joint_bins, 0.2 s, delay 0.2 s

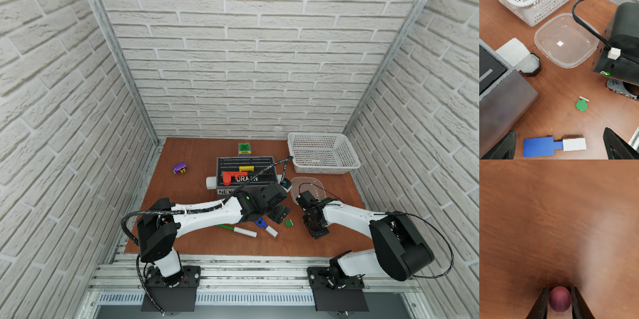R joints 24 80 33 -44 15 94, 182 -273 16, 8 -25 -97, -94 -33 1, 24. L joints -65 94 71 -23 -12 -13, 224 -87 177, 48 -52 -71, -73 -68 1, 84. Camera -140 71 865, 65 -1 -76, 0 -100 2

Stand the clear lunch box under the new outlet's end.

129 124 134 117 128 129 96 128 128 128 128 128 128 226
